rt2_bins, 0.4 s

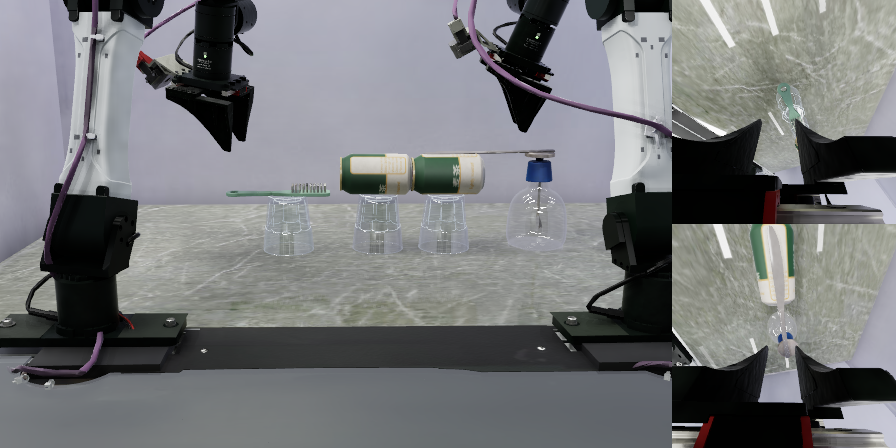R 376 -251 213, 16 34 -92, 99 -8 14, 43. L 359 199 188, 19 13 -97, 94 -30 15, 52. Camera -705 46 303, 97 -1 -23, -1 -100 0

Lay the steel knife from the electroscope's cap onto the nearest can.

0 120 119 137 134 124 96 128 124 137 128 122 129 107 101
